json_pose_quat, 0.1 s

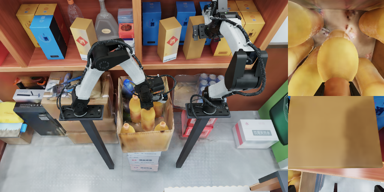R 309 -295 203, 61 7 -79, 12 -99 0, 94. L 89 -19 -109, 2 -12 -99, -100 -7 -1, 28. Camera -482 6 868, 55 0 -84, -2 -100 -1
{"right": {"position": [0.309, -0.295, 0.203], "rotation": [0.018, -0.944, -0.056, -0.324], "gripper": 0.094}, "left": {"position": [0.089, -0.019, -0.109], "rotation": [0.038, 0.730, -0.681, 0.050], "gripper": 0.028}}

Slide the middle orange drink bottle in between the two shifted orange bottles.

{"right": {"position": [0.307, -0.294, 0.201], "rotation": [0.019, -0.948, -0.056, -0.313]}, "left": {"position": [0.090, -0.030, -0.099], "rotation": [0.059, 0.726, -0.682, 0.061], "gripper": 0.000}}
